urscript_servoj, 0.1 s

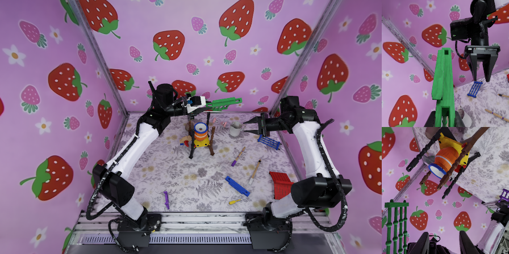R joints -5 89 98 -74 -53 79, 334 -200 332, 33 77 -54, -83 -4 -56, 32. L joints -26 93 98 -10 51 41, 348 -14 452, 21 -98 -6, -80 -14 -59, 18. Camera -124 55 882, 64 0 -77, 0 -100 -1
servoj([-0.0911, 1.5466, 1.7091, -1.2971, -0.9290, 1.3714]) # right
rq_move(168) # right
servoj([-0.4595, 1.6275, 1.7153, -0.1780, 0.8826, 0.7085]) # left
rq_move(207) # left

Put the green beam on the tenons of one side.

servoj([-0.0738, 1.6051, 1.7298, -1.3005, -0.9847, 1.3537]) # right
rq_move(165) # right
servoj([-0.4080, 1.6943, 1.8280, -0.3143, 0.8839, 0.7303]) # left
rq_move(255) # left
